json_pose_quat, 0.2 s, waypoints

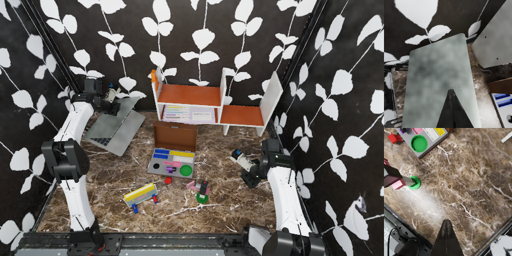R 226 -284 152, 29 29 -91, 71 -71 0, 0. L 563 301 202, 62 -22 -75, -33 -94 1, 0. Camera -131 -64 882, 65 -1 -76, 0 -100 2
{"right": {"position": [0.226, -0.284, 0.152], "rotation": [0.080, -0.903, -0.374, -0.195], "gripper": 0.000}, "left": {"position": [0.563, 0.301, 0.202], "rotation": [0.062, 0.923, -0.156, 0.347], "gripper": 0.000}}

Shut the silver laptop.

{"right": {"position": [0.226, -0.284, 0.153], "rotation": [0.081, -0.903, -0.374, -0.195]}, "left": {"position": [0.564, 0.300, 0.197], "rotation": [0.064, 0.925, -0.156, 0.341]}}
